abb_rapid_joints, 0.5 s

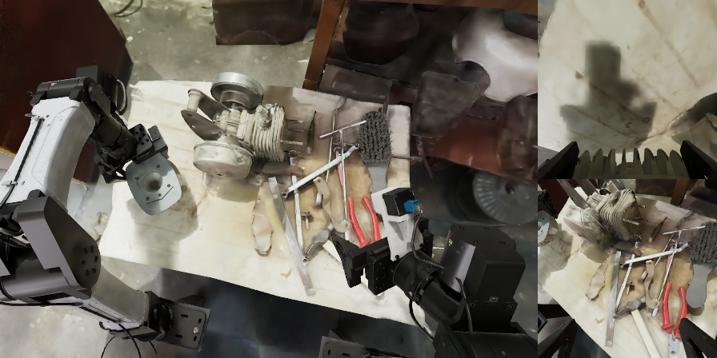R joints 10 56 60 -55 -24 -12, 242 -118 238, 50 50 -70, 56 -81 -17, 95. L joints 22 109 86 -74 7 -22, 312 332 87, -6 -15 -99, 69 -72 7, 94. Camera 146 17 751, 28 6 -96, 21 -98 0
T_ROB_R: MoveAbsJ [10.1,56.0,60.5,-54.9,-23.7,-12.2], vmax, fine, tool0;
T_ROB_R: g_MoveTo 94.6;
T_ROB_L: MoveAbsJ [21.8,108.6,86.3,-74.0,7.0,-22.2], vmax, fine, tool0;
T_ROB_L: g_MoveTo 94.1;

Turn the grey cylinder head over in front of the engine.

T_ROB_R: MoveAbsJ [9.0,58.3,60.6,-57.0,-35.9,-0.6], vmax, fine, tool0;
T_ROB_L: MoveAbsJ [25.8,91.1,77.4,-81.2,21.7,-18.0], vmax, fine, tool0;
T_ROB_L: g_MoveTo 53.4;
